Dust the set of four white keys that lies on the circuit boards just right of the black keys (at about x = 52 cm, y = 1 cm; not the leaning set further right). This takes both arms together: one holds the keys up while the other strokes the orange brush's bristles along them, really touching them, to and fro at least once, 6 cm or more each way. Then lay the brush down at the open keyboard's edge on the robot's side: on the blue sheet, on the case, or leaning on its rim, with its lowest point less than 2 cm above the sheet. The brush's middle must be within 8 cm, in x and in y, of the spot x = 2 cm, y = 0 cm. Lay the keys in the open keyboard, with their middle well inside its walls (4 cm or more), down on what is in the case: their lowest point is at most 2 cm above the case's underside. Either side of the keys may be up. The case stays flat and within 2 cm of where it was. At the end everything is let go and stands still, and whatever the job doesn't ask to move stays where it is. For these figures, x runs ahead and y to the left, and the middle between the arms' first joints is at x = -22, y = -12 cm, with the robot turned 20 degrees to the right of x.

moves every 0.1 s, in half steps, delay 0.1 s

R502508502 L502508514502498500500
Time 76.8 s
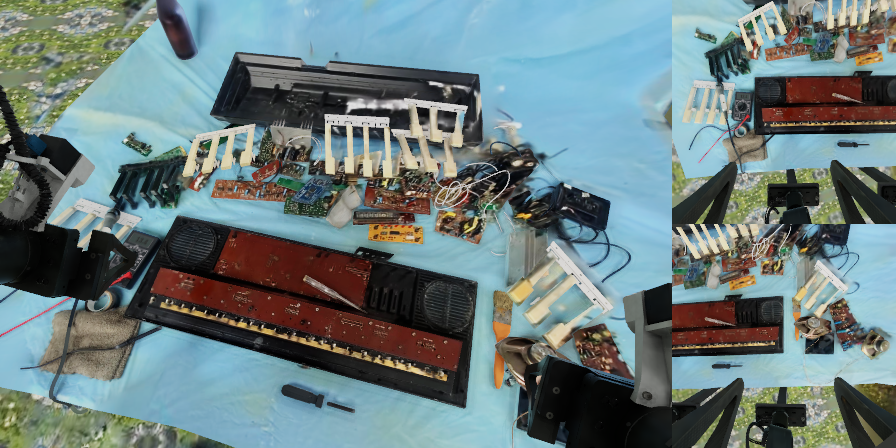C561 R559596260510589544596503473094 L426597296512589543597499475094

R502516502 L503516526502496500500
R507532505498500500492 L507530552506492497490
R509538507500500498492 L510538573510488497490
R511536509502500498495 L511538583512488496494
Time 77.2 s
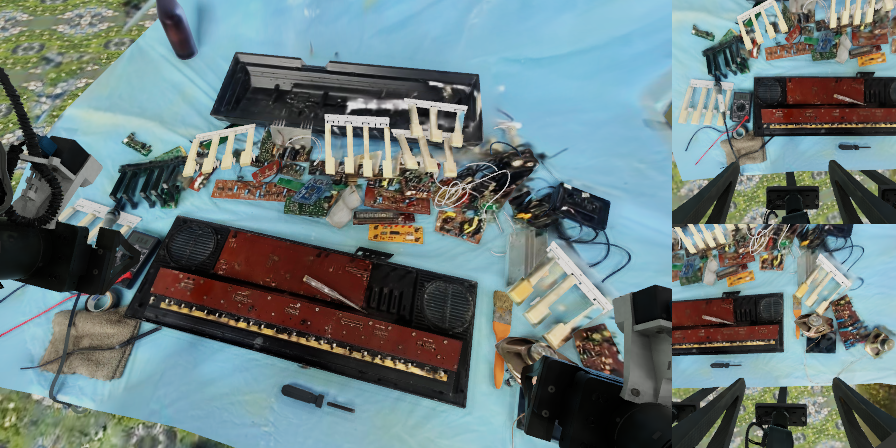C561 R559602260508591541596504473087 L427602299513590542597497477085

R513538510503500496490 L512534591516486496491
R515538510505500495491 L511532595518484496491
R515544510505500493495 L513534597518484496495
R515526510507498493500 L510522575516486496500
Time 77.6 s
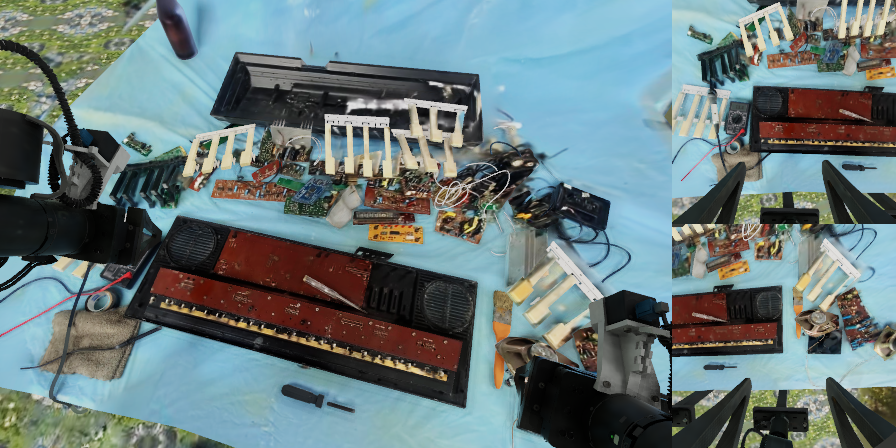C561 R560611261507592538596504472078 L429610311512589545598496482077

R516528512507498493491 L510520577516486496491
R518530514507498493491 L511522579518486496491
R518546512503498494495 L512532591518484496495
R515532510503498494500 L510528573514488498500
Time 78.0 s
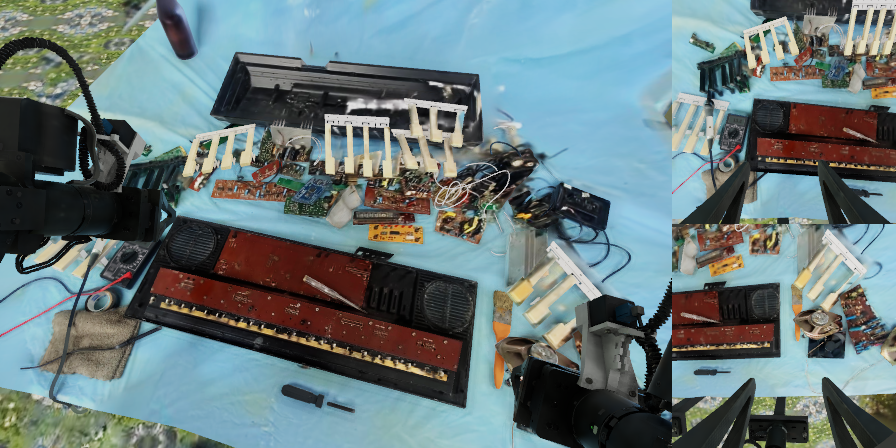C561 R562619263507592538596504472069 L430616321511586549599495488069

R516532512505498493490 L510526575514486498491
R520538513505498493490 L511522581516486498491
R520552512501498496495 L512532591516484496495
R517536510 L510524573514488496500
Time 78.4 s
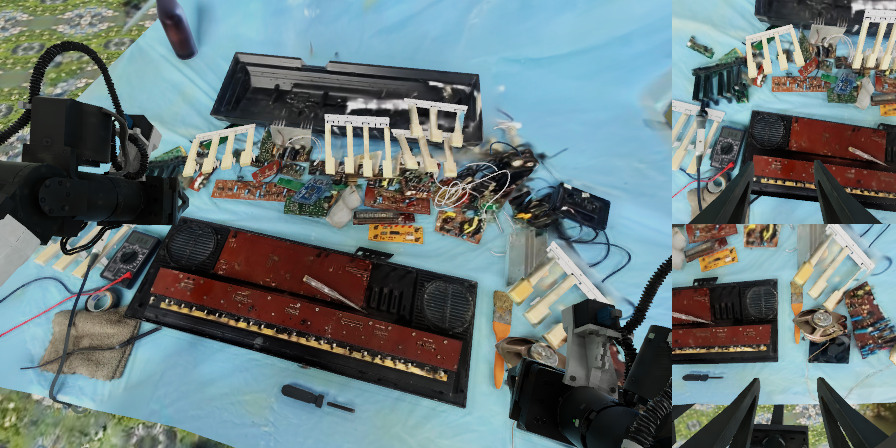C561 R563626263507592537596504473059 L431623331509585552600494493060

R518538514501498494491 L510518575516486496491
R520548515501498496491 L513514581520486497491
R520562513497500496495 L515524595520484497495
R518548512 L513514579518488498500
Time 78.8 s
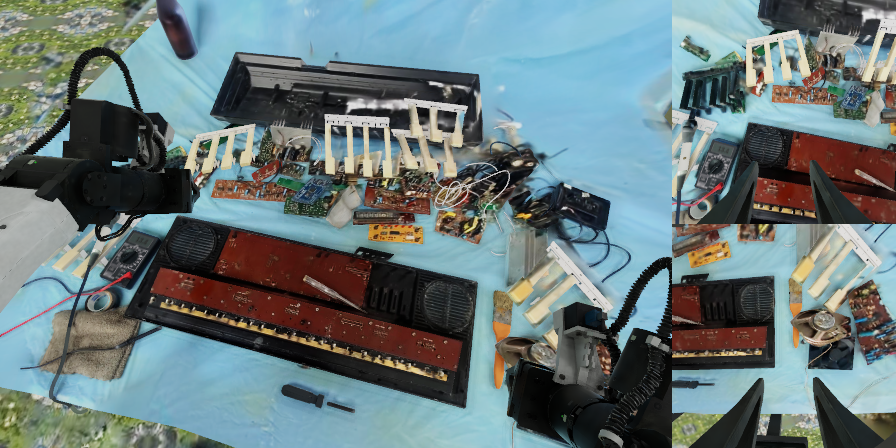C561 R564633265507593537596503473051 L433631340507584554600493498052

R520544513499498496491 L511506583520486495490
R522548515501498494491 L512496593524486495490
R522562513497498496495 L514502607526484495495
R517550510 L513502585520488497500
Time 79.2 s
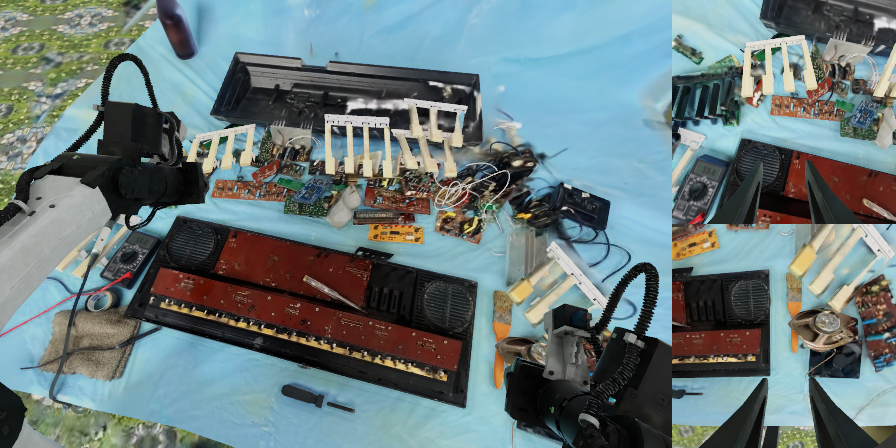C561 R566641266507593536596503473042 L434637350505582557600492503043

R517538510499500496493 L512504575518488498492
R517528510501500494493 L512494573520488497492
R515530506 L512492575520488497495
R512530502 L511494569518490498500
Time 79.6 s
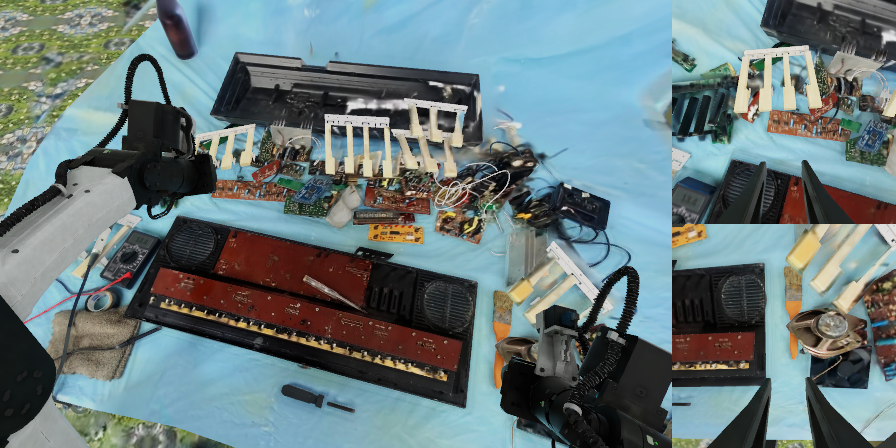C561 R567646268508593536596502473036 L435642358503580559599491507036

R512526500 L510494559516490498500
R512522500 L509488551516492498500
R512520500 L510486545516492498500
R510520499 L510484543514494498500
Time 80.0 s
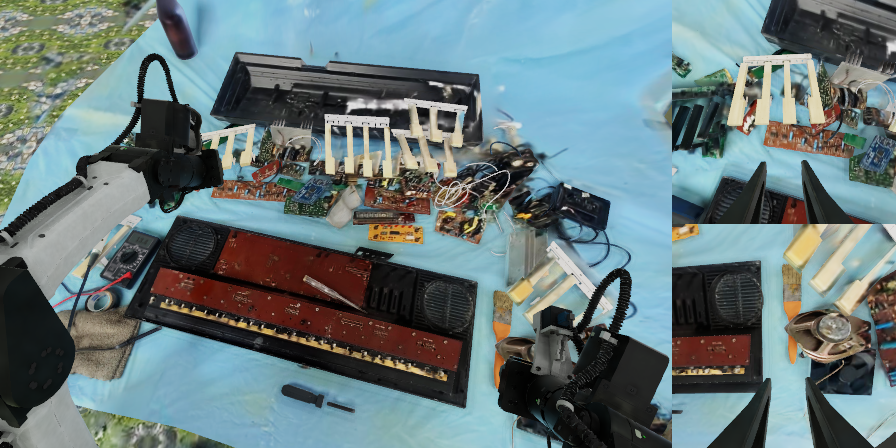C561 R568649268508593536596502473036 L435645362502579561599490510035

R508520497 L510486543514494498500
R508520497 L508486543514494498500
R508520497496498499500 L508490541512494498500
R508516497 L509486537512494500500
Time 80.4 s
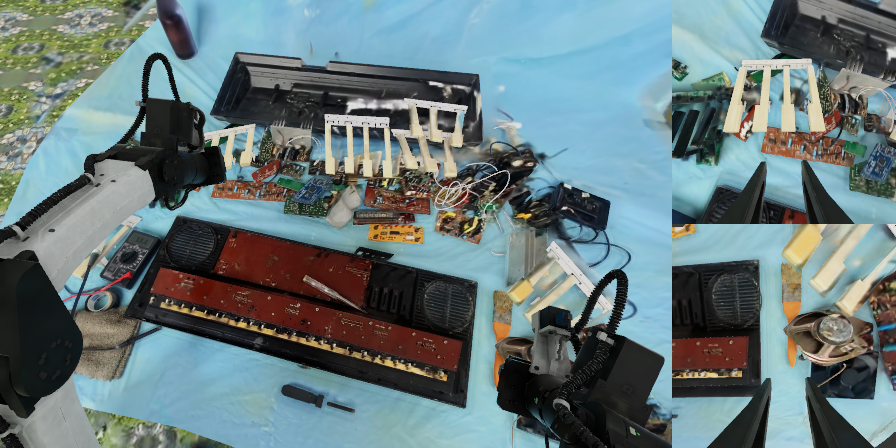C561 R568650269508593537596502473036 L436646365502579562599489511035

R507514495 L508482531512496500500
R505510495 L508480527512496500500
R505510495 L507480525512496500500
R505510495 L507480525510496501500
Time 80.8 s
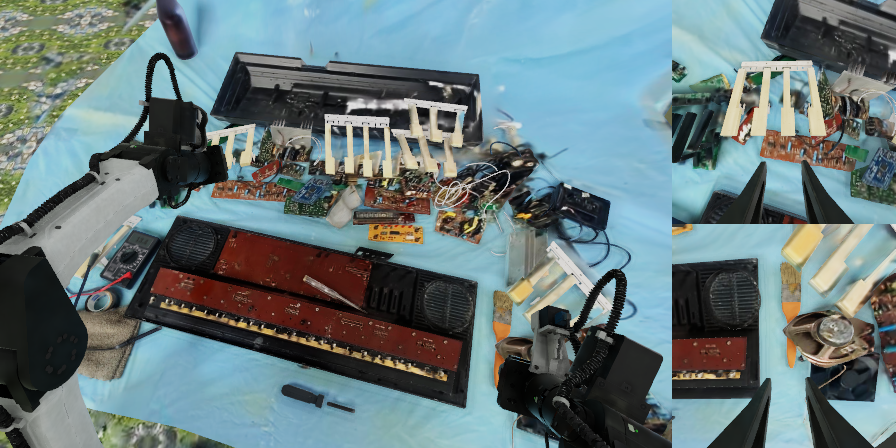C561 R569651269508593536597502474036 L436646366501578562599489512035

R505510495 L507480523510496499500
R503510494 L507484521508498499500
R501506496 L502492512506498499500
R502504498 L499498506
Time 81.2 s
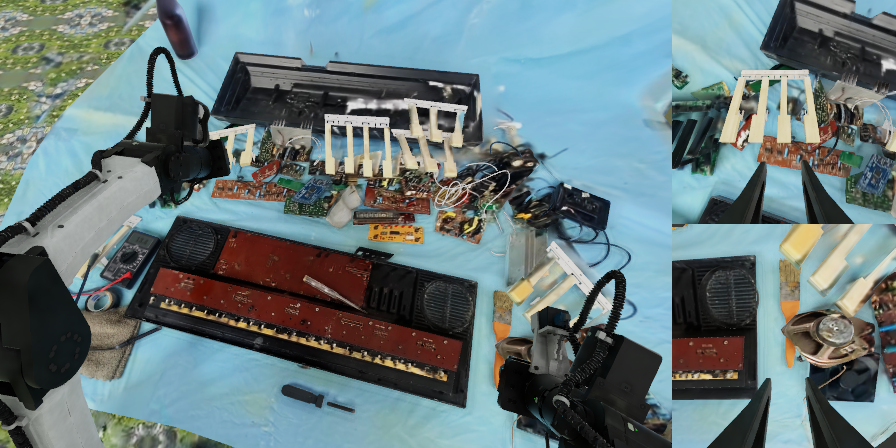C561 R569652268508593535597501474036 L437644369501576566599488512035

R502500500
hold
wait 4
R500512500 L501512504
R500524498 L501522508502502500500
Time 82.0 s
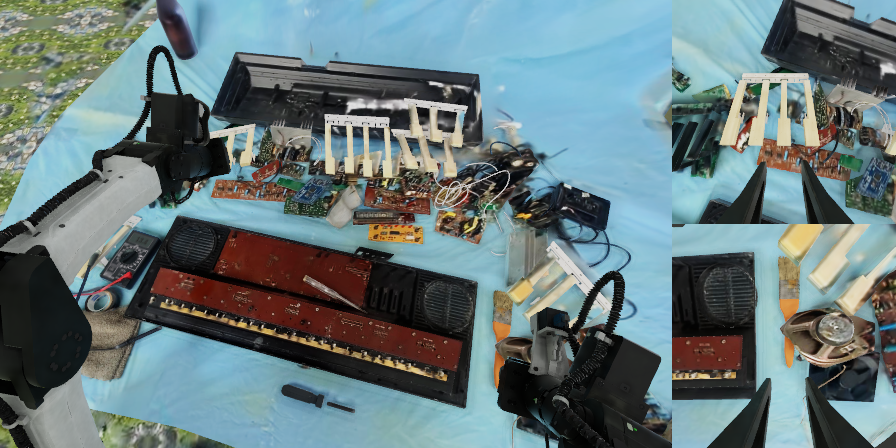C561 R569652268509593535597501474036 L437644369500575566598488513035

R497550496 L502542518
R497562496498502500500 L503552524504502499500
R500552502 L500550518
R506540511 L500544518
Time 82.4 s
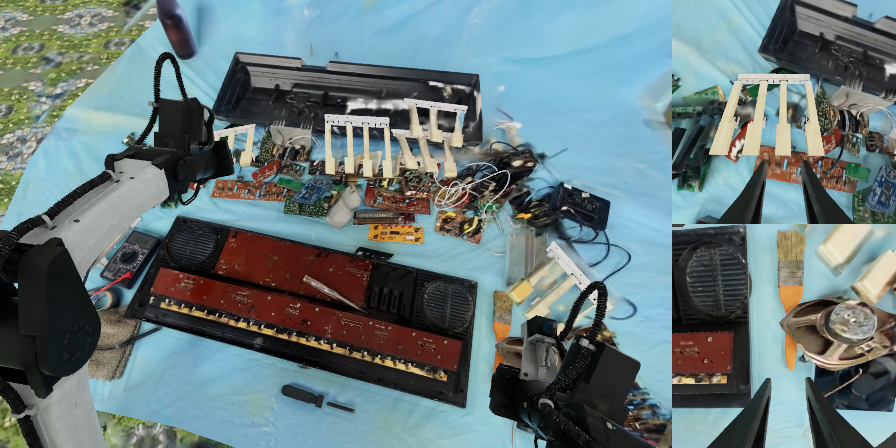C561 R568661266507595532597501474036 L437650373500574567598488513035

R506530517508502497500 L500534518
R504526516506502497500 L498528516
R502524512 L498522518
R502516514 L499508520
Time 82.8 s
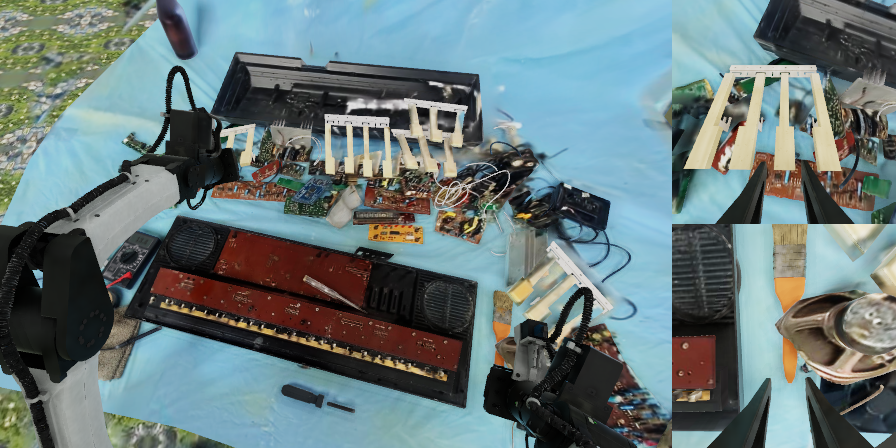C561 R569666267509594533597500474036 L437657374500575566598488513035

R502514514 L499500522506504499500
R499514510 L497500521506504499500
R499512508 L498502516
R499514506 L498504516
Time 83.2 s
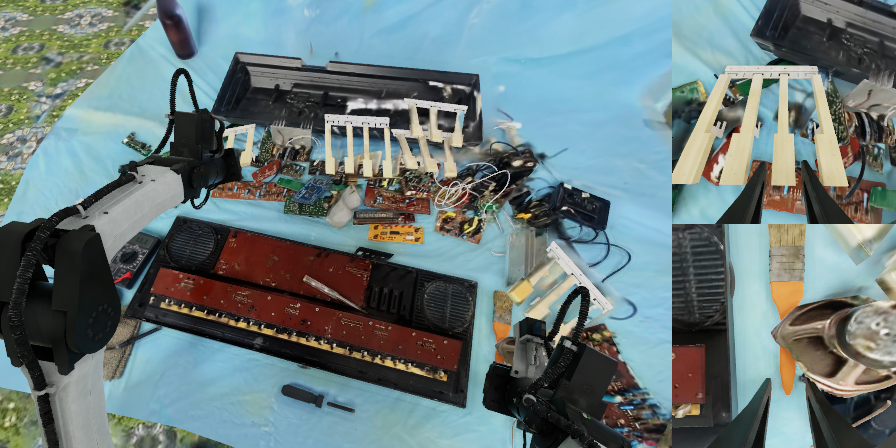C561 R570668269509594534597500474036 L438659377500574567598488513035

R499516506 L498506516
R497514504 L498502514
R495508505 L499500510
R494508501 L499496506
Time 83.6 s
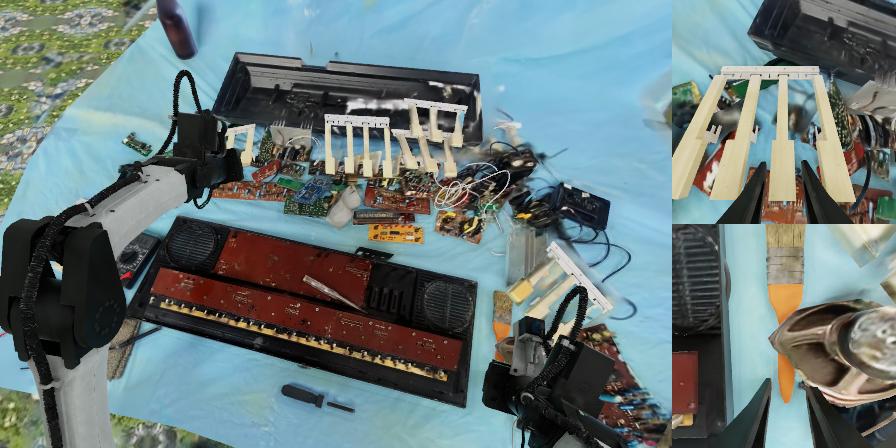C561 R571669270510593535596499474036 L438660378500574567598488513035

R494508499 L499492506
R492508497 L499492506
R492508497 L499492506
R492506497 L501494504
